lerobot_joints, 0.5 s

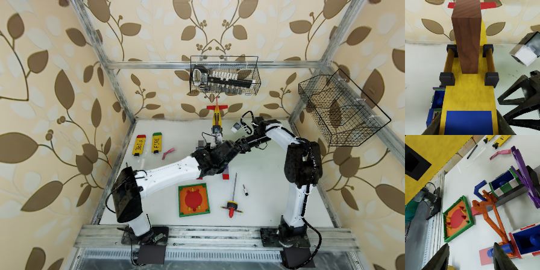R joints 9 117 93 -65 -65 -45, 358 -90 175, -16 89 -42, 75 -17 -64, 46. L joints -59 97 82 -31 -46 -41, 329 -14 259, 87 -6 -49, -3 -100 7, 44. Camera -124 31 871, 64 3 -77, 2 -100 -2
{"right_j1.pos": 9.5, "right_j2.pos": 117.4, "right_j3.pos": 93.4, "right_j4.pos": -65.3, "right_j5.pos": -64.8, "right_j6.pos": -44.6, "right_grip.pos": 48, "left_j1.pos": -59.5, "left_j2.pos": 96.6, "left_j3.pos": 82.3, "left_j4.pos": -31.4, "left_j5.pos": -46.4, "left_j6.pos": -41.3, "left_grip.pos": 47}

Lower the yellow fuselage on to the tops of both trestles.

{"right_j1.pos": 10.0, "right_j2.pos": 117.9, "right_j3.pos": 93.9, "right_j4.pos": -65.0, "right_j5.pos": -64.5, "right_j6.pos": -43.7, "right_grip.pos": 49, "left_j1.pos": -59.0, "left_j2.pos": 97.4, "left_j3.pos": 81.5, "left_j4.pos": -32.8, "left_j5.pos": -49.1, "left_j6.pos": -41.1, "left_grip.pos": 0}
